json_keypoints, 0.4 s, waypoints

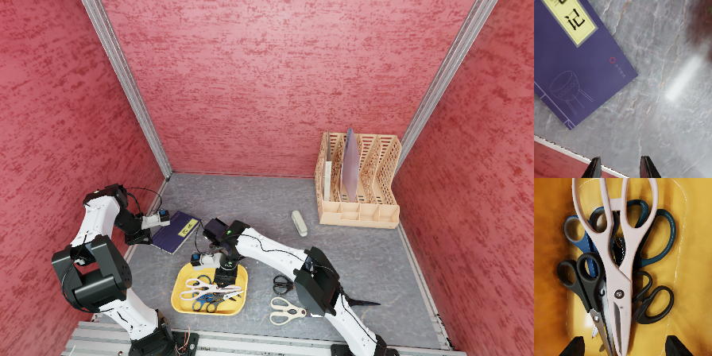R 187 153 78, -22 30 -93, 97 12 -19, 55. L 285 435 129, 7 -15 -99, -86 -51 1, 29. Camera -86 -17 862, 69 5 -72, 7 -100 0
{"right": {"points": [213.9, 117.4, 189.7, 150.3, 148.5, 85.7, 223.8, 157.8, 71.0]}, "left": {"points": [276.8, 453.1, 247.2, 264.2, 422.5, 129.2, 306.6, 447.4, 128.5]}}

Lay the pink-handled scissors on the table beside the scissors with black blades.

{"right": {"points": [211.8, 120.5, 197.2, 149.8, 154.6, 93.2, 223.6, 164.6, 79.9]}, "left": {"points": [276.2, 452.6, 247.6, 264.1, 421.7, 129.6, 306.9, 447.2, 129.1]}}
